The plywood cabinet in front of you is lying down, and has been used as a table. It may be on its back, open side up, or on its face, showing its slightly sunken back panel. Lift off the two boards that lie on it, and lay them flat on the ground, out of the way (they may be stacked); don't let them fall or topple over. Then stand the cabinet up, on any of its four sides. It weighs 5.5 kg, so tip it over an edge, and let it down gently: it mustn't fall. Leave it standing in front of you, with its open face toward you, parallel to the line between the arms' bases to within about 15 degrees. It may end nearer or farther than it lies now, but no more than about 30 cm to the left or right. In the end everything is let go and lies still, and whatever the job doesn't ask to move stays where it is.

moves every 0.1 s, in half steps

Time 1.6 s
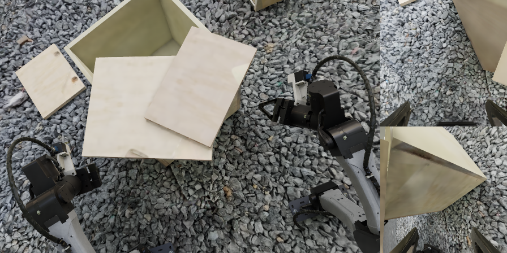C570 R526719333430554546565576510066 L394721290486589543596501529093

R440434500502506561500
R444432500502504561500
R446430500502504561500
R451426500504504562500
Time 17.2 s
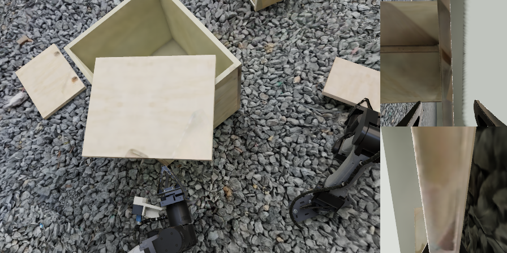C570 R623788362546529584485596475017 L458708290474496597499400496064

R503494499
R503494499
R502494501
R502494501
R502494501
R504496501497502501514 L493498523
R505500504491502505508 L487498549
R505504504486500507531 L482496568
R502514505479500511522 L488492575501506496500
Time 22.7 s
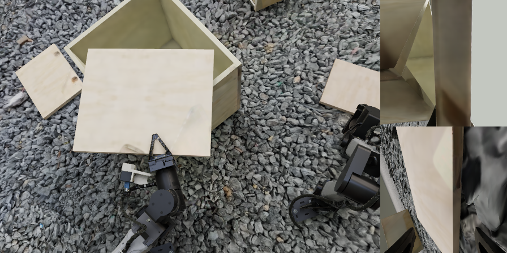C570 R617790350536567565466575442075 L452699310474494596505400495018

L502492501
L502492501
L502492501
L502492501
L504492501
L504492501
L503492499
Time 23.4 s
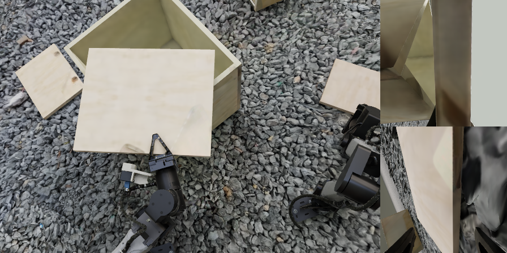C570 R617790350536567565466575442075 L453699311475494597505400495018

L502494501
L500494500
L498494499
L500494500
L470488495503492497490
L439484491503484497490
L413480485503476497490
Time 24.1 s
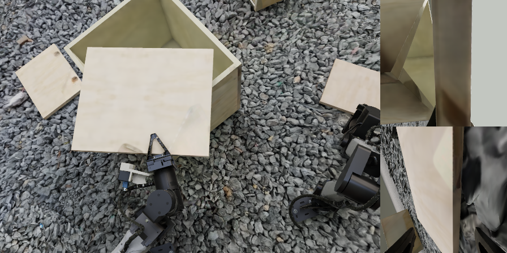C570 R617790350536567565467575442075 L450697310474493596505400494018

L418484485503476499490
R484484507500492494500 L414490483500472500490
R471468514501484487500 L416500484497472503490
R458452520500476483500 L415506488493474506490
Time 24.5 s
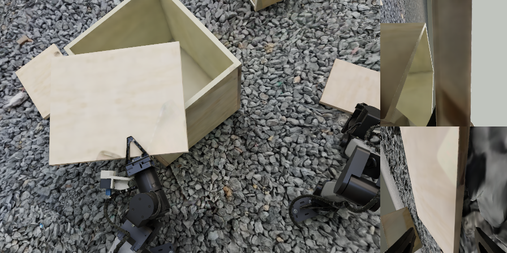C570 R615788351535565567471576442075 L436693308461490591502401490018

R464456516500480485500 L435512491491480507490
R466460510498480484500 L433514491491478507490
R463460511496480483500 L431516490489478506490
R457450515497476480500 L422516491489478506490
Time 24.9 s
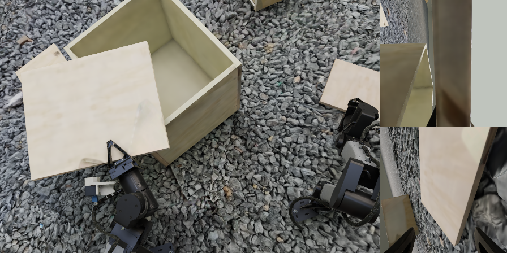C570 R609782353531562572484578439075 L423691305448490585503400491018

R468454515498482482500 L438518493489482506490
R470450516500482483500 L439518491492482503490
R469446518501480481500 L437520490493482502490
R460436521502476479500 L428524491492478503490
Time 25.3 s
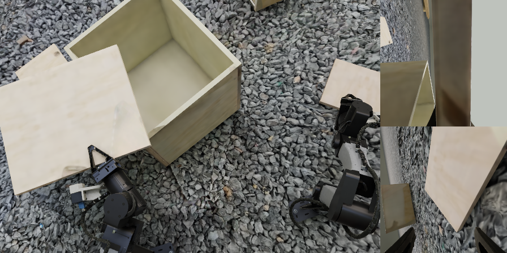C570 R603777355527560575497579438075 L411691302438491578505400492018

R469442518503482482500 L442526494491482501490
R469442518501482481494 L439534491491480501490
R466444517499480480494 L437540490492478499490
R458436518502476479500 L426546490492476499490
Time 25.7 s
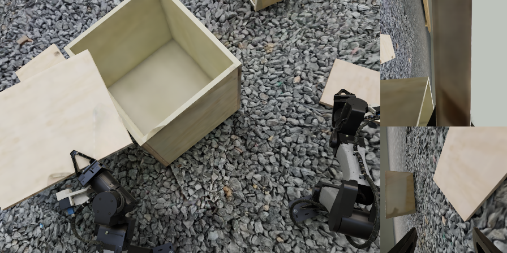C570 R597770358523557579511579440070 L399691299428491569506400493018

R468442515503482482500 L440548494492480499490
R467442513503482482500 L440560494493480497490
R463442513502480479500 L441566498493480497490
R456432515502476477500 L432570499493478495490
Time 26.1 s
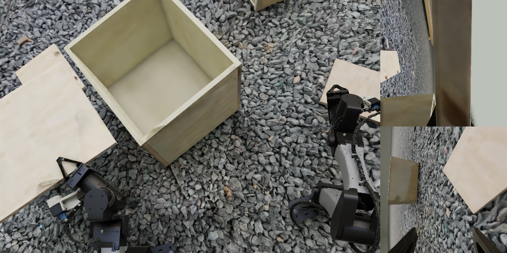C570 R590764360518555582524578442070 L388696296419493559507400498018

R467440513503482482500 L446558500497480497490
R468440511503482482500 L445562502500480496490
R464442509503480482500 L445566502502478494490
R454434512504476480500 L435574500503476493490
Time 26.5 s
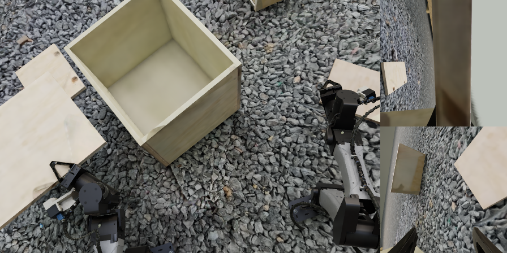C570 R585758362513553584537576446070 L379704295414497550505400502018

R466438510505482483500 L445562498503478493490
R464436509505480483495 L446566494505478493490
R460438508504480480495 L449568493507478494490
R453430511504476478500 L443576492509476495490
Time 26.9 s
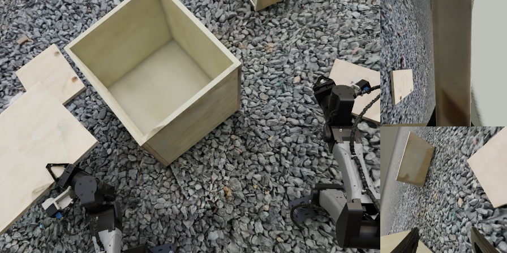C570 R578751364507552585549573452065 L371714296410501543501400505018

R462438509505480483500 L452566490506478496490
R465440506505482483500 L455568484506476496490
R462442504503480482500 L454566480509476495490
R452434507504476480500 L448570479512472496490
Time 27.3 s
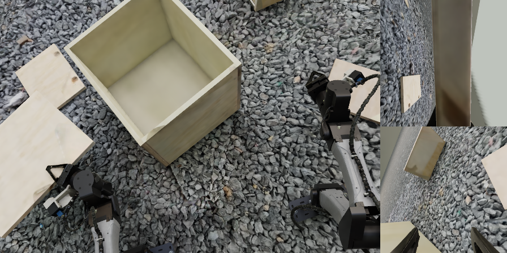C570 R572744365501550587560569460065 L365725296407506536497400509018

R463442507505480483500 L456556476512474498490
R463446507503480482500 L455562472512472498490
R459452505501478481500 L455564467512472498490
R448442507501474481500 L448570462513468499490
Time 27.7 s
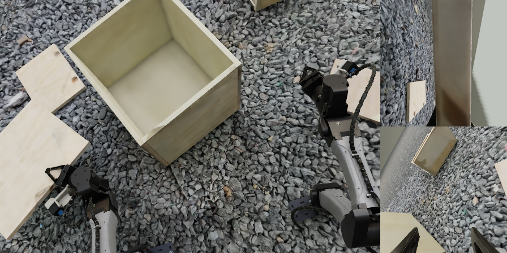C570 R566737367495549587570564468065 L358735296405510530493401510018

R459448505504480484500 L459558462511472500490
R458448503504478484495 L460560459511470500490
R454450501502476484495 L457562455511470500490
R445440504503472482500 L449566454513466501490
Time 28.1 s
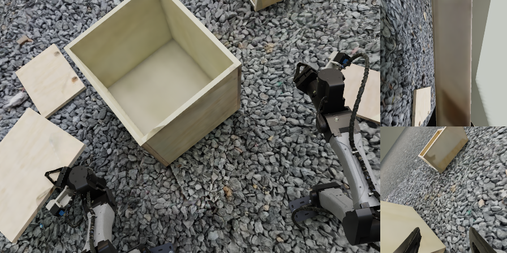C570 R560730368490548587578558477061 L352746296404513523489401510018

R454446503503478486500 L461556452512470503490
R455450499502478484500 L462560449509468504490
R453454499502476484500 L461560446511468504490
R445446502503472482500 L453564445511466504490
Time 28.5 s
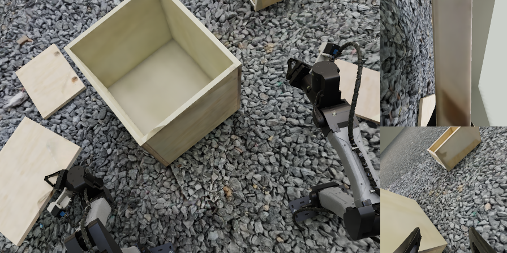C570 R553723370484548586585552487061 L345757294403516517485402509018

R457452500503478486500 L463548442511468504490
R454452497504476484500 L463548440510468506490
R450454495502474484500 L463544442512468509490
R442448499503472482500 L457552445513466510490
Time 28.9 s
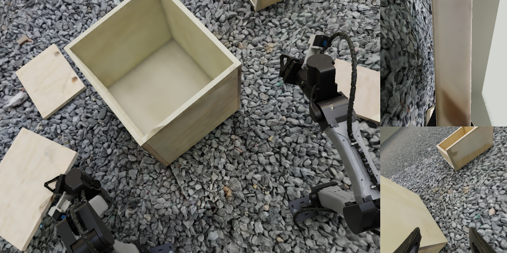C570 R546717371478548585589545498061 L339768290402519510482402509018

R454454497503478486500 L465538447512468509490
R446454494505474483500 L471540448512470509490
R438450495504468480500 L477540450512470509490
R439450497505470481500 L479530455513472510490
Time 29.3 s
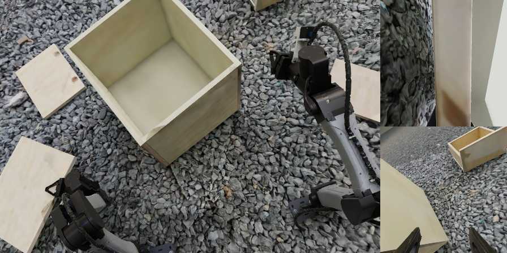C570 R538710373471548583592537511061 L334779288402521505479403508018

R433452495506468479500 L487534456512474507490
R428458491505466476500 L496534455510476506490
R436462492504470480500 L501526455510476508490
R433464491504468478500 L503520454507478509490
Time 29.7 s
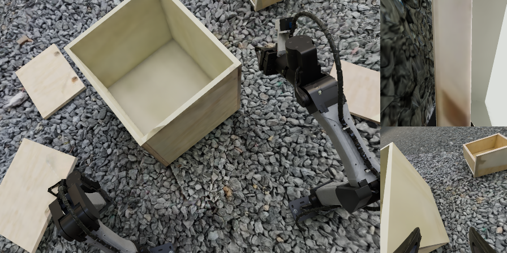C570 R528704374463549579593526527061 L333786289403523505477403506018

R427468488503466475500 L503514454505478509490
R436472488504470480500 L502504451506476511490
R433478484504470480500 L502498451505476510490
R440488483502472479500 L503496449505476509490
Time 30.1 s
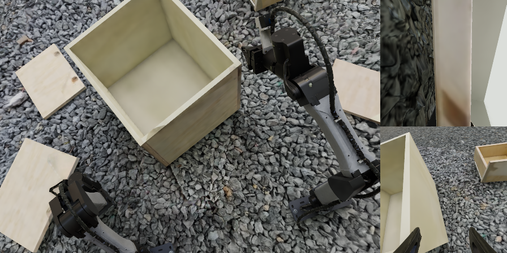C570 R518701374457551575590515541061 L333788289403522505478403505018

R437482486504470480500 L503494449503476508490
R456488487501478486500 L505494450503476508490
R465494484501482487500 L505496450503476508490
R468496483500484489500 L505494450503476508490
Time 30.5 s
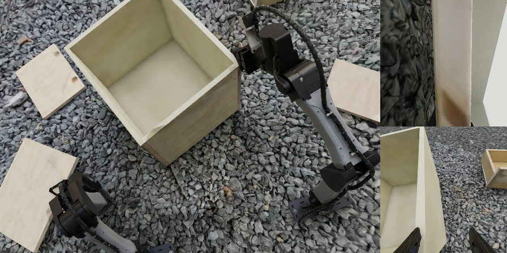C570 R511700374454554571586507551061 L333787289403522505478403504018

R464492483501484492500 L505494450502476507490
R465492484503484493500 L504494452500478506490
R469492486502486494500 L502494458500480506490
R474490485502488494500 L500492468500482506490
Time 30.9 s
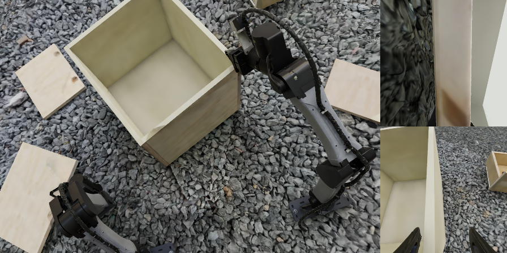C570 R507701374452555568583503556061 L333788285402522500478402503018

R473488487501488496500 L500490478502486507490
R473490487501488496500 L499488487502490507490
R475492486501490496500 L499486497504498506490
R482492486499492497500 L499484508504502506490
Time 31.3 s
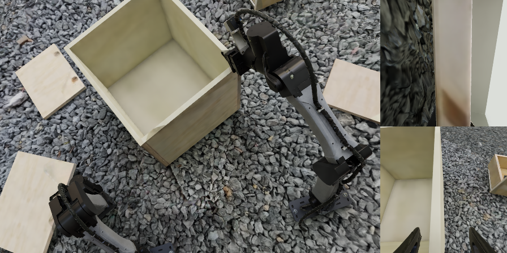C570 R504700374451556567580500559061 L333789281402521493479402504018

R486490486 L499484514507506505490
R492488488 L498484516507506505490
R492492488 L498484516507506505490
R492492488 L499484514507506505490
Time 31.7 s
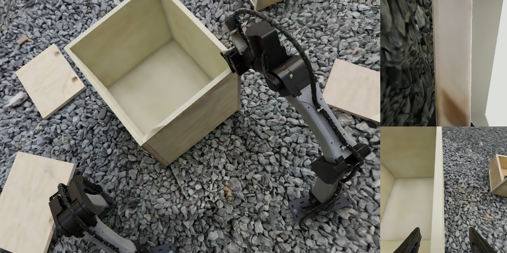C570 R504700373451556566580499560061 L333789281402521493479402504018

R492492488 L497484514507504505490
R491492490 L497484512507504505490
R494496493 L496484511507504505490
R497498497 L496484509506502507490
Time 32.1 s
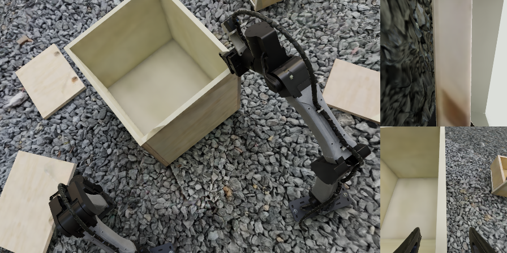C570 R503699372449556565579500561061 L333789281402521494479402504018

L497484507506502507490
L496484505506500507490
L496484505506500507490
L496484505509500506490
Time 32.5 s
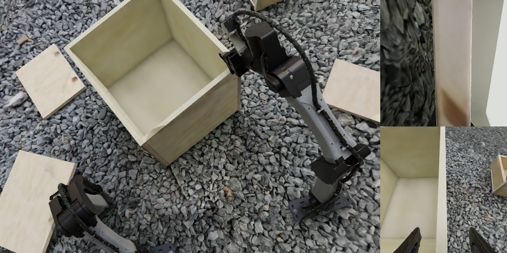C570 R503699372449556565579500561061 L333789282402521494479402505018

L496484505509500506490
L496484505509500506490
L496484505509500506490
L496484505509500506490
L496484505509500506490
L496484505509500506490
L496488505508502501514
L496490505509504495508
L499496504507506488531
L506524502499512476522
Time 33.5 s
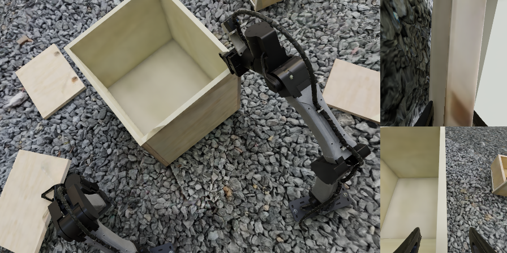C570 R503699372449556565579500561061 L331779283401515495486401494043

L512562498487516463537
L516588498479520455525
L529598498474530445513
L540600496472538440500
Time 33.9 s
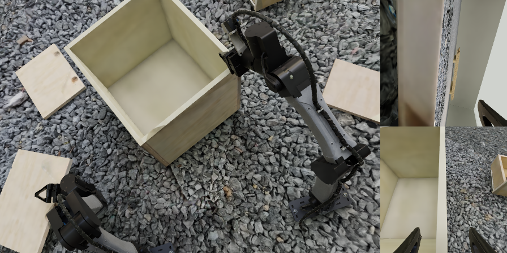C570 R503699372449556565579500561061 L330778284402522501478403493075

L553598495474544436500
L567606494471550431500
L584616494470548430500
L597622493469546432500
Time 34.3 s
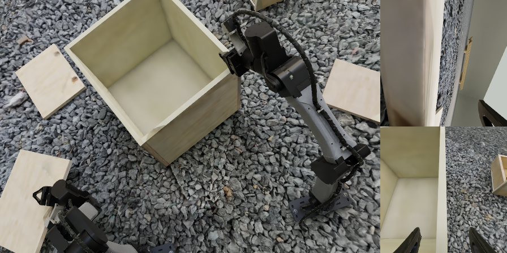C570 R503699372449556565579500561061 L332776283407534514465406499075

L591624493470536441500
L578624488471528448500
L583624485470524450500
L593618483472524452500
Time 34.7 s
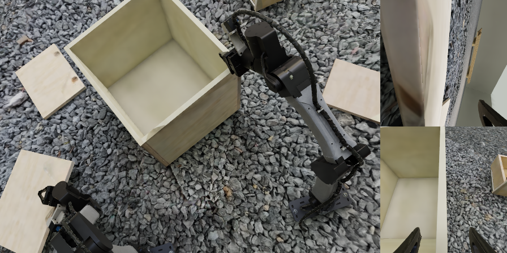C570 R503699372449556565579500561061 L336778284411541521459409504075

L598610481473524455500
L585606480474520457500
L579606480474518457500
L576606481473518459500
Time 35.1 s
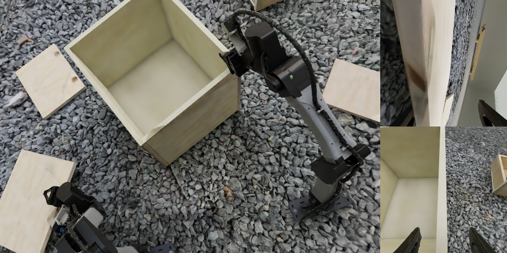C570 R503699372449556565579500561061 L341778284413543524457410506075

L579606480473518459500
L580604478473518459500
L576600476475516460500
L574600475475516460500
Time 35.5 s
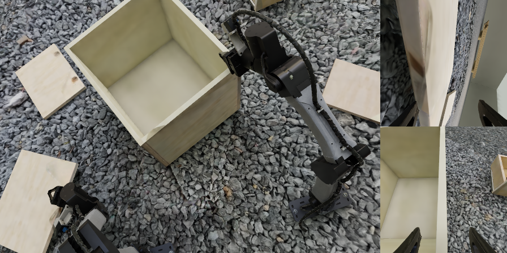C570 R503699372449556565579500561061 L344777285414543527457410506075

L572600475472516461500
L572630466464514454500
L572654460458512449500
L571658457456512448500
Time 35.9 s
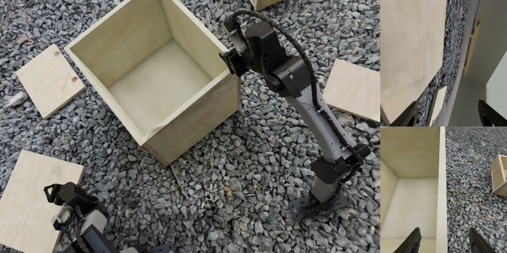C570 R503699372449556565579500561061 L345771287413538531461408501075

L571658457456512448500
L570658454454512447500
L570658454454512447500
L565650455455510450500
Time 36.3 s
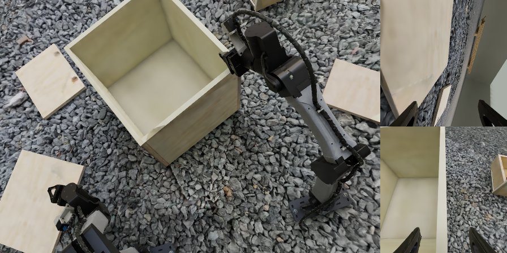C570 R503699372449556565579500561061 L347777286416543531456410506075

L557628460459508456500
L544596464466506465500
L533568470474502475500
L526552472478500480500
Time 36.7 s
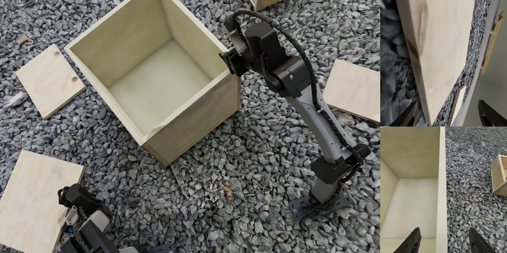C570 R503699372449556565579500561061 L351786285422554530448416514075

L522544472479500483500
L518536475482500486500
L514530480485500490500
L508520484490500494500
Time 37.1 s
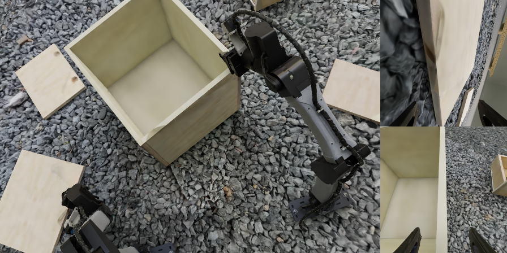C570 R503699372449556565579500561061 L353789283424559528444419518075

L504514489493500495500
L503508493
L501504496
L500500500
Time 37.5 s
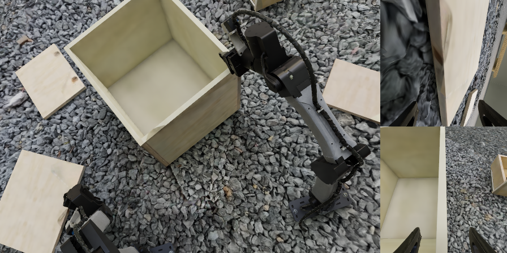C570 R503699372449556565579500561061 L354791282426562526442421520075

hold
hold
L507468531491510512500
L513438559485520522500
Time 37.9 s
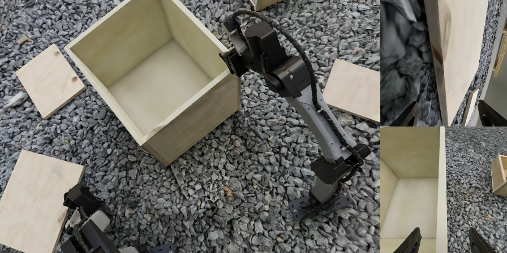C570 R503699372449556565579500561061 L355790283426562527443421525075

L519410578479526531500
L513386582479528537500
L512382573475524537494
L516388564471524536494
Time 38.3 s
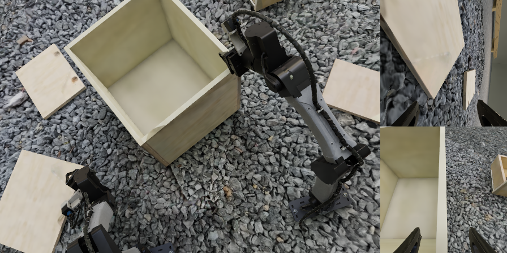C570 R503699372449556565579500561061 L360776298423553536462417541071

L520392557467524534495
L523392550467526534500
L527390547465526534500
L528390543466528532500
